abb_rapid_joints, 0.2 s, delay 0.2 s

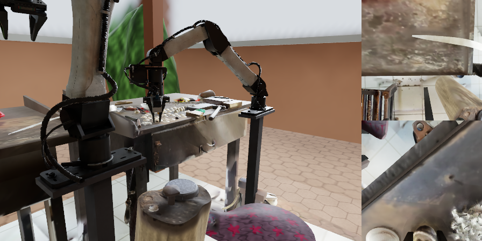R joints 57 138 113 -64 -4 -82, 240 -2 185, -6 5 -100, 66 75 -1, 19. L joints 9 77 94 -83 5 10, 273 427 470, 42 -2 -91, -4 -100 0, 55. Camera -448 643 407, 64 -73 -23, -75 -66 0
T_ROB_R: MoveAbsJ [57.3,138.1,112.6,-64.2,-4.3,-81.6], vmax, fine, tool0;
T_ROB_R: g_MoveTo 18.9;
T_ROB_L: MoveAbsJ [8.7,76.8,94.0,-83.1,4.6,10.1], vmax, fine, tool0;
T_ROB_L: g_MoveTo 54.9;

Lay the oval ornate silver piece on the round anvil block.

T_ROB_R: MoveAbsJ [58.2,135.8,119.2,-73.4,-4.4,-78.8], vmax, fine, tool0;
T_ROB_R: g_MoveTo 12.6;
T_ROB_L: MoveAbsJ [-9.4,72.0,82.5,-72.7,-3.7,-6.7], vmax, fine, tool0;
T_ROB_L: g_MoveTo 29.5;
